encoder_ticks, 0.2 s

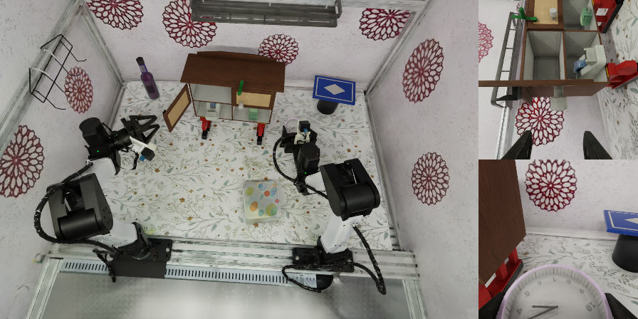R joints 14 107 32 66 8 2, 444 -210 121, 99 11 -12, 12 -99 0, 81. L joints 22 86 39 34 70 103, 373 282 214, 65 -75 -7, -4 6 -100, 45. Camera -122 -21 935, 46 1 -89, 5 -100 1
2213,3268,2409,2801,2139,2069,81,2297,3032,2494,2433,2841,3217,45

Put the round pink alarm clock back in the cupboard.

2383,3190,2430,2656,2385,2113,69,2297,3032,2494,2433,2841,3217,46
